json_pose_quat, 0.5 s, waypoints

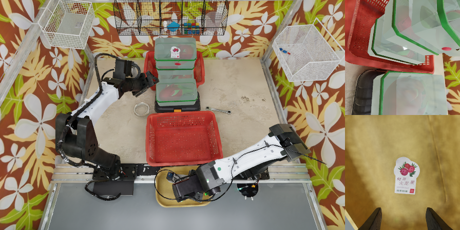R -76 -40 82, 5 16 -99, 95 -30 0, 53. L 374 138 195, 51 -58 -64, 3 -73 69, 85. Camera -185 27 887, 49 1 -87, 0 -100 -1
{"right": {"position": [-0.076, -0.040, 0.082], "rotation": [0.048, -0.803, -0.590, -0.068], "gripper": 0.053}, "left": {"position": [0.374, 0.138, 0.195], "rotation": [0.352, 0.898, 0.111, 0.239], "gripper": 0.085}}

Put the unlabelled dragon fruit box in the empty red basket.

{"right": {"position": [-0.034, -0.052, 0.140], "rotation": [0.058, -0.834, -0.542, -0.088], "gripper": 0.054}, "left": {"position": [0.377, 0.136, 0.194], "rotation": [0.293, 0.917, 0.102, 0.250], "gripper": 0.091}}
